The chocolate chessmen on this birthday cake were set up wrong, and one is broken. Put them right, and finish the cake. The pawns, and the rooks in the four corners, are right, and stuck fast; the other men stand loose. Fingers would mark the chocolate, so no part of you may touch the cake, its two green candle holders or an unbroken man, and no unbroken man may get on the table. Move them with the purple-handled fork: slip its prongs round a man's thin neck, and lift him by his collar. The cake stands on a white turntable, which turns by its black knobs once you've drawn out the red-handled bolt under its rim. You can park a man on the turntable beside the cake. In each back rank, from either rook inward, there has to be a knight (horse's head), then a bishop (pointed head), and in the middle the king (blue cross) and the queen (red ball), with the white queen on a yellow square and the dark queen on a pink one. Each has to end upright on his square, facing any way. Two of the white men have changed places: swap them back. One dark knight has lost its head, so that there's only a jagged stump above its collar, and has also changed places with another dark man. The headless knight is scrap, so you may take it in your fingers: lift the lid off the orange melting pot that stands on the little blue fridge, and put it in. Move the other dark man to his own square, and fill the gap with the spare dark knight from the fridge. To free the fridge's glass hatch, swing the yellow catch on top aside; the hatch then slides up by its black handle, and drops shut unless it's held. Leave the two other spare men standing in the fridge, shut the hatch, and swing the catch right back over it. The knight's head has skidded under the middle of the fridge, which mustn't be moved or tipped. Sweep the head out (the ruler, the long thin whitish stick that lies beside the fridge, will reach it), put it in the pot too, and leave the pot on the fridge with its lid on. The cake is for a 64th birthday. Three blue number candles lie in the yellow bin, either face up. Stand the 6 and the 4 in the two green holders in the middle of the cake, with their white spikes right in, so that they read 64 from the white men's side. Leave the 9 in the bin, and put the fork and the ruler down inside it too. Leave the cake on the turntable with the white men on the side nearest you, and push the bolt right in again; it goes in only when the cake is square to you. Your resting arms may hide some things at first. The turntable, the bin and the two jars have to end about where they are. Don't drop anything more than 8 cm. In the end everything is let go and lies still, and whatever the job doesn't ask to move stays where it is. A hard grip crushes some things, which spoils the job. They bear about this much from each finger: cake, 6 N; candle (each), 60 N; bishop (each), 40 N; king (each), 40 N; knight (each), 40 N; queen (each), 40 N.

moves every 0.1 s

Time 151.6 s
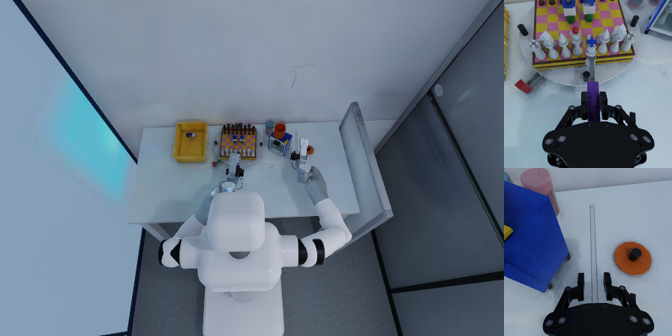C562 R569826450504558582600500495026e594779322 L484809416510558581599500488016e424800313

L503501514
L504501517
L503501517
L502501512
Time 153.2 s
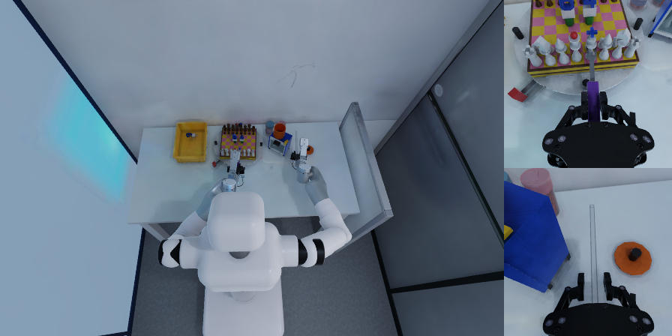C562 R569826450504558582600500495026e594779322 L485812420510558581599500488016e424799315

L499501496
L499501498
L499501499
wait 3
L500501497
L499501495
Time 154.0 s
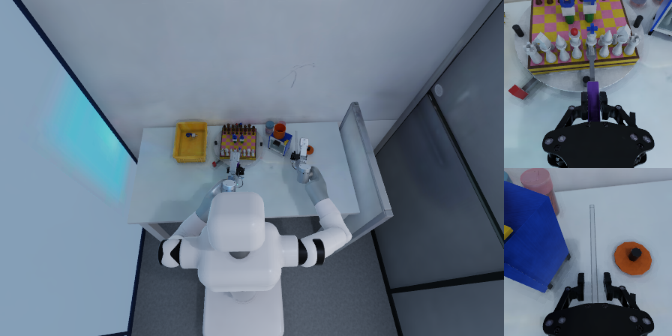C562 R569826450504558582600500495026e594779322 L484812419510558581599500488016e423800314

L494495483499499500490
L489489473
L493491480
L483484481499499500490
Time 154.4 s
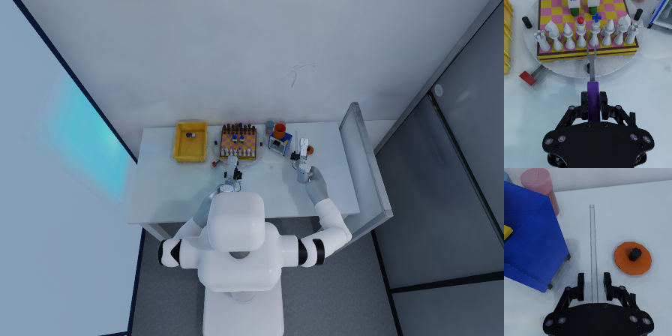C562 R569826450504558582600500495026e594779322 L480809410509559580599500489016e422801308

L472474476497497500490
L468476490498497499490e504504486
L469484507499498498490
L468489514498497499490
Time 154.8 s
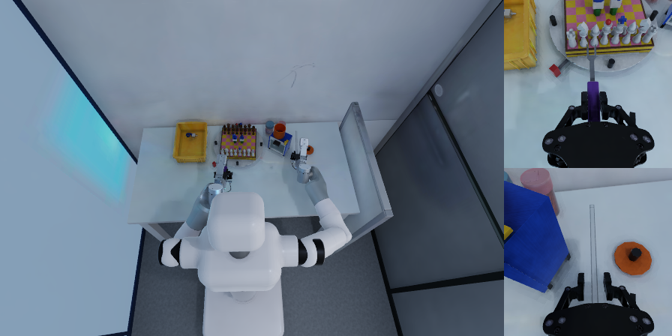C562 R569826450504558582600500495026e594779322 L468801408506562578600500492016e422802305

L470492520
L472494525499498500490e483492519
L472497526498498500490
L481496517
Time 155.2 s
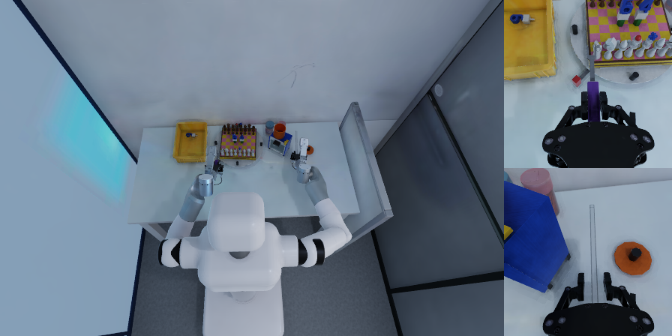C562 R569826450504558582600500495026e594779322 L457799416504564577600500495016e416799311

L484498517e479489514
L481500523499499500490e472483519
L471499529499497501490
L485499517
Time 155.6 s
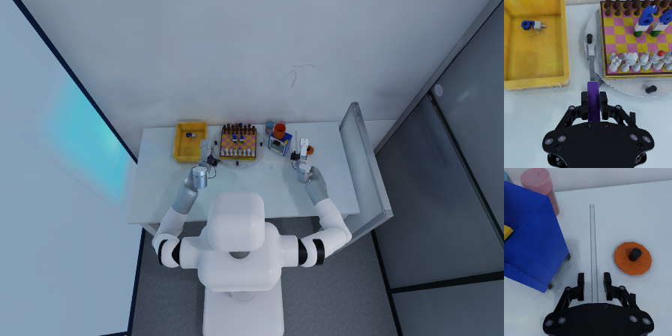C562 R569826450504558582600500495026e594779322 L449800424502565576600500497016e408794317

L484499517e479484513
L481499523499499499490e473478517
L471498529
L485498517
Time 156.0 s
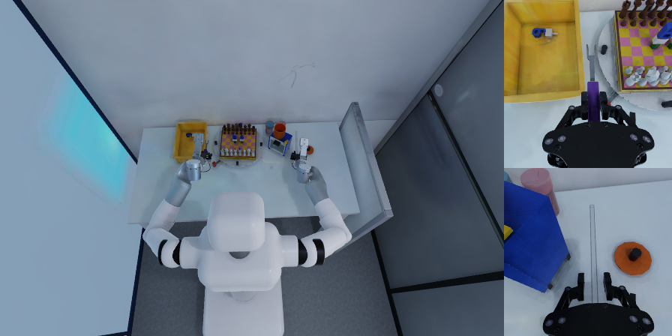C562 R569826450504558582600500495026e594779322 L441800432502566575600500498016e400787322

L483501516499499500490
L479503522498499500490e482478514
L471503527498497501490e479474516
L482500517
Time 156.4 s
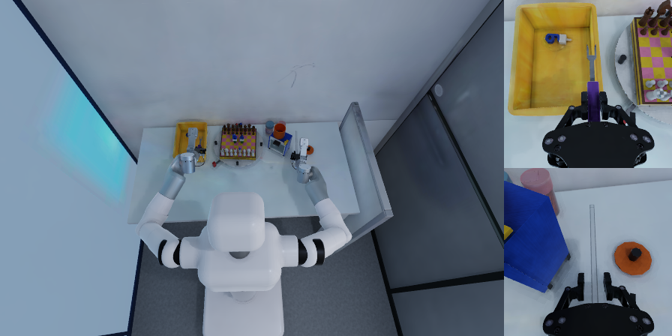C562 R569826450504558582600500495026e594779322 L432801440499568574600500500016e395780326

L485504515
L481510519499499499490
L471512523498497500490
L483506514e491485507
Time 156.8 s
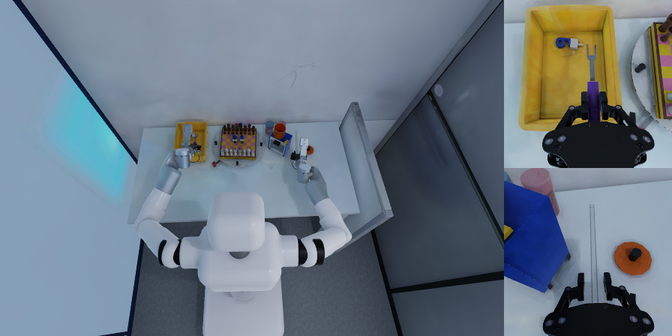C562 R569826450504558582600500495026e594779322 L425805446499569572600500502016e393777328

L483509512e490486505
L479516515499499500490
L474522516498498500490
L484512510
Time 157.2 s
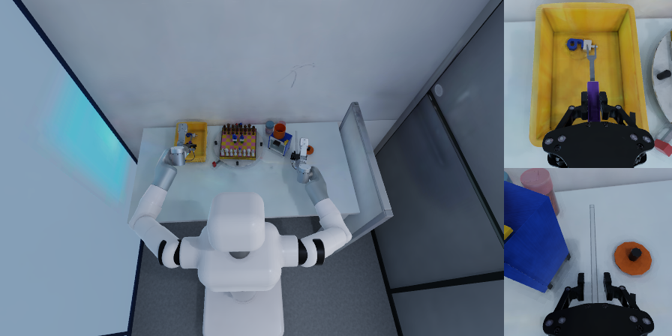C562 R569826450504558582600500495026e594779322 L417811451498570571600500503016e391773330

L485514508499499500490
L484519511499499500490
L481523511
L490514508
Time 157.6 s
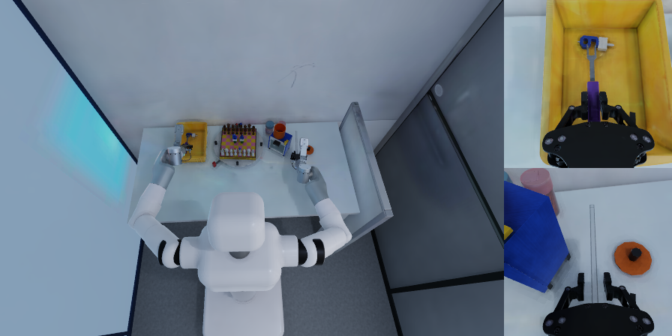C562 R569826450504558582600500495026e594779322 L410819455496571570600501504016e391772332

L497513504
L501514503
L501515501
L501514500
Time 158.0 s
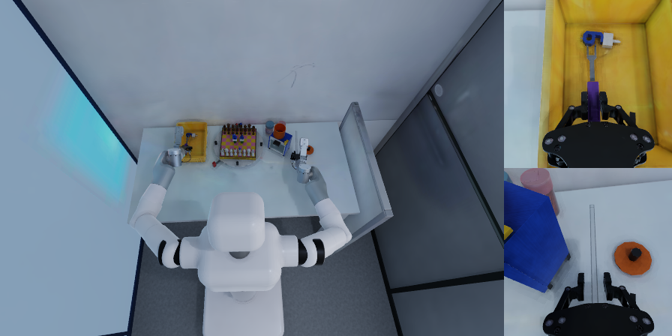C562 R569826450504558582600500495026e594779322 L409824455496571571600501505016e392772332

L501511501
L502509500
L501507500
L502508501
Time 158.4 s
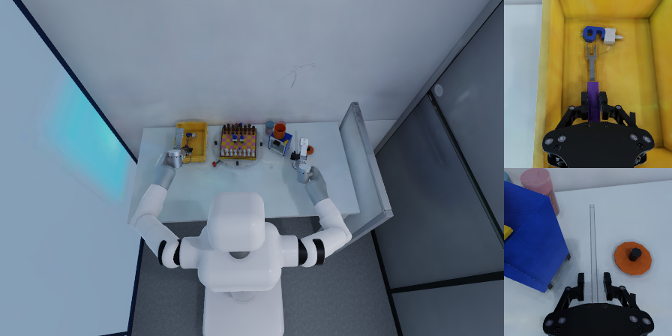C562 R569826450504558582600500495026e594779322 L409827455496571570600501505016e393773332

L502508501
L502507500
L502504500
L502502501
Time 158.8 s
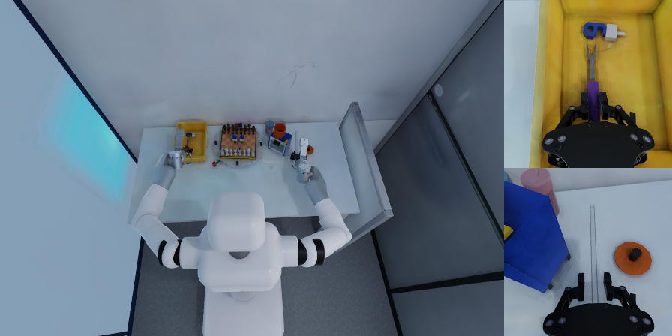C562 R569826450504558582600500495026e594779322 L409829455496571570600501505016e393773332

L502501501
L502500501
L502500501
L502500501
hold
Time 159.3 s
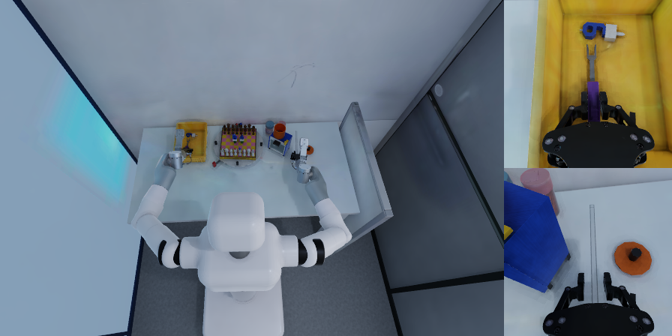C562 R569826450504558582600500495026e593779322 L409829456497571570600500504016e393774332

hold
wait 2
R501511505 L500500500500499500514
R502522509501501500500 L500500500500499500511
R502523507 L500500500500499500508
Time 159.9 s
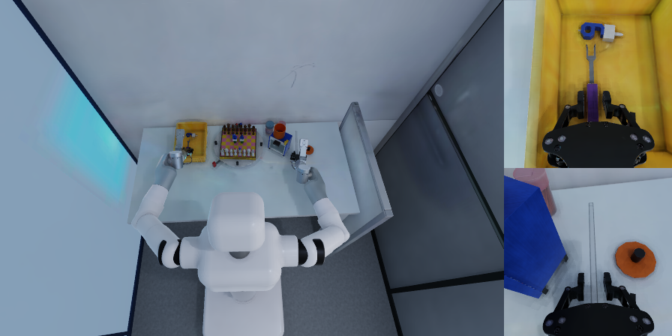C562 R569831452505557582600500494026e592780323 L410829456496571570600500505025e394774332

R500518504
R501507502499500500474 L500485499
R500502500499500500474 L500470499
R500499501500500500486 L499474502
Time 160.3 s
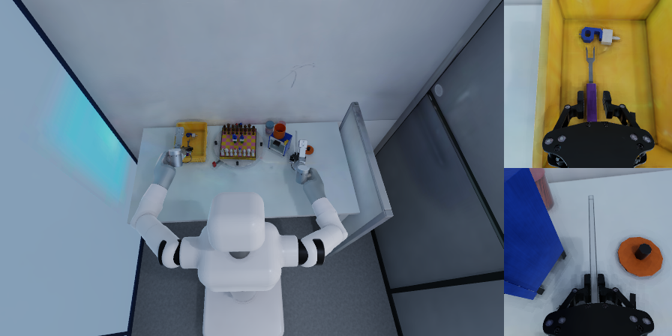C562 R569834453505558582600500494010e590781324 L410823455496571570600500505025e392773332

R500500501500500500492 L506476497502504500500
R500500500500500500492 L513475488501508500500
R500500500500500500492 L513476490502507499500
L518484486503508499500
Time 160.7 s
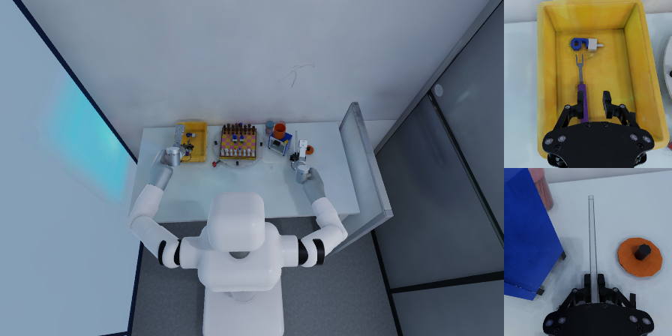C562 R569834453505558582600500494010e590781324 L415814452503569572600499496025e388770329

L525489479503511499500
L525490479502512499500
R503493492 L525494479502512499500
R506486485500501500492 L526497477503512500500
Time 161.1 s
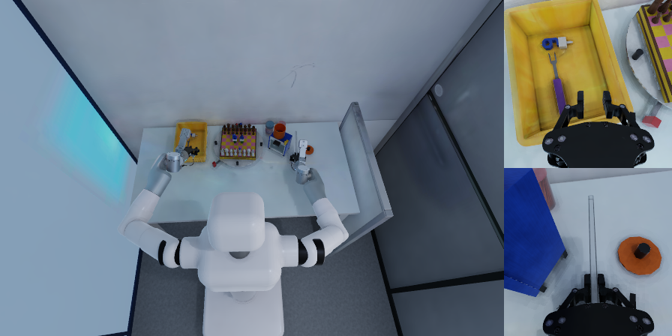C562 R569832451505558582600500494010e592780323 L425810444517566573598498479025e383769323

R509483483 L526499476503511500500
R508488475500501499492 L526500478503511499500
R509491467500502499492 L526502479502511499500
R509495463 L525503478502511500500
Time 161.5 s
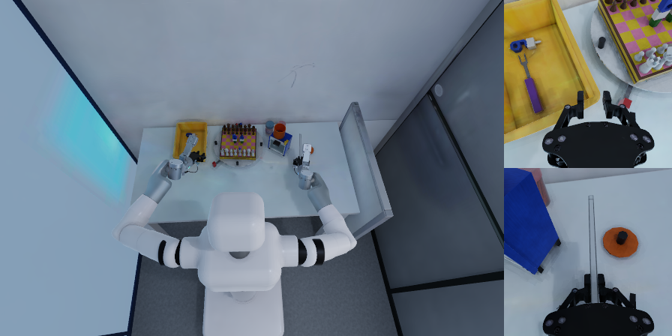C562 R573827441507558581600500492010e598779314 L436810435529563572593498464025e379767318

R506497476 L516502485502508500500
R498498476499502500492 L514505487501508500500
R490497470 L517507485502509499500
R485497466500501500492 L520509483503511499500
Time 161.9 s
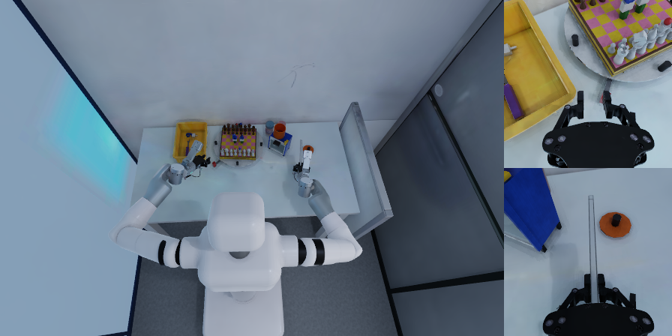C562 R571826430509558581599500489010e601778306 L444812430539560570588499452025e378766315

R492499477e500504482 L512508488501507500500
R487500479499501501492e496507485 L505516493501507500500
R480500475499503501492 L504524496502510499500
R473500472 L500533495501510500500
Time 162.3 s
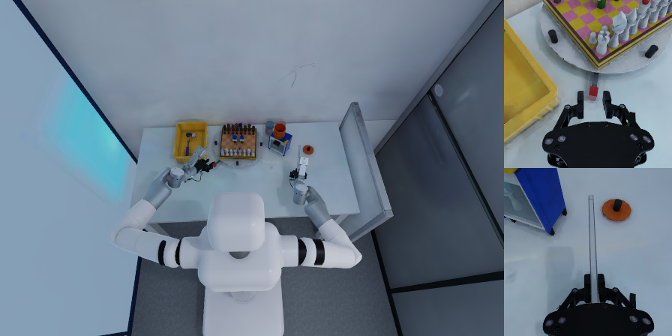C562 R565825420512558580599499486010e600781300 L447819427549557566580499440025e377766314

R480501481 L500522497501506500500
R480501481500501500492 L500510499
R477501478
R468502474499501502492
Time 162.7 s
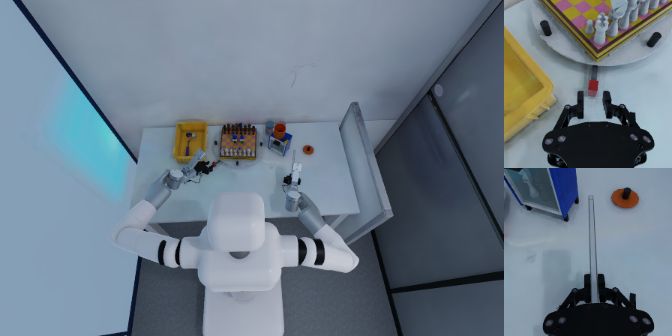C562 R557825412513558580599499484010e598783296 L447823427551557564578500438025e378767314

R479502482
R477502484
R476502481500502500492
R471504479
